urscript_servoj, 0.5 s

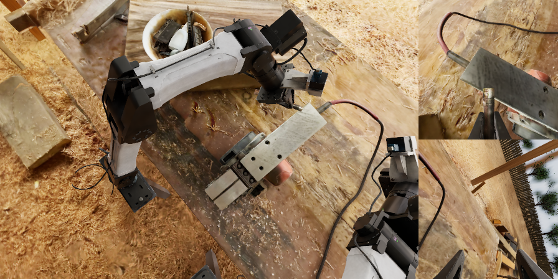R joints 0 101 80 3 2 -65, 551 -234 277, 95 -3 -32, 28 -43 86, 60. L joints -8 115 109 -54 33 46, 471 68 214, 34 -59 -73, -89 -46 -4, 14. Camera 130 -3 748, 20 22 -95, 78 -63 2
servoj([0.0019, 1.7602, 1.3887, 0.0489, 0.0283, -1.1306]) # right
rq_move(92) # right
servoj([-0.1437, 2.0040, 1.8996, -0.9395, 0.5723, 0.7943]) # left
rq_move(218) # left

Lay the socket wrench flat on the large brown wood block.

rq_move(89) # right
servoj([-0.0244, 2.1030, 2.0747, -0.9627, 0.5276, 0.7081]) # left
rq_move(255) # left
